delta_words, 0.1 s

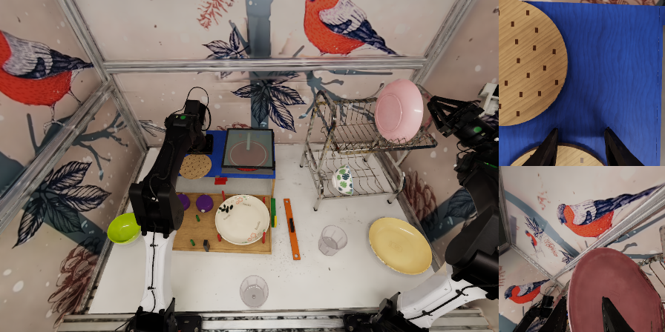R 497 358 516, -54 -20 81, 46 74 49, 31. L -183 620 598, 0 90 44, 100 1 -2, 44. Camera 797, -1 77 64, 100 1 0

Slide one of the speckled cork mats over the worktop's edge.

R right 0 tipaway 0 open 1 L left 1 down 7 near 10 tipnear 3 open 1
